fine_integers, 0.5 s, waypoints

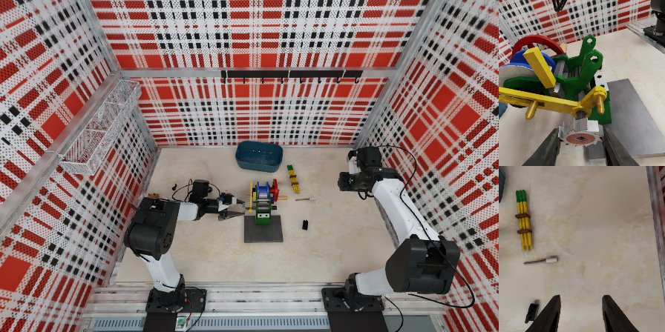R 365 -326 196, 52 -1 -85, -5 -100 -2, 39. L 308 82 108, 7 -97 -23, -97 -1 -24, 40. Camera -125 52 895, 64 0 -77, -1 -100 0
36489,-32636,19574,-30166,899,-8547,3892,30760,8210,10793,12912,-15496,12970,3998

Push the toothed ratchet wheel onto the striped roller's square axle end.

36489,-32622,19550,-30169,893,-8521,3886,30930,8241,10712,13001,-15552,13024,2815
